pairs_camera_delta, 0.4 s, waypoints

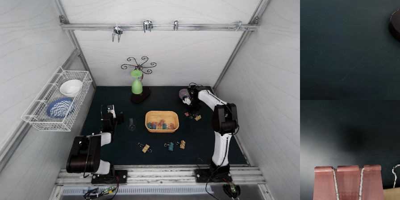R 315 102 975, 2 63 78, 90 -35 25, 16. L -253 105 924, -6 -42 90, 99 -11 1, 88. Camera 880, 1 -64 -77

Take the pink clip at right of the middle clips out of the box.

R: position x=-8 y=+18 z=+28 rotation rx=+0.8 ry=-3.5 rz=-0.8 grip=+17 | L: position x=+0 y=+0 z=+0 grip=+1
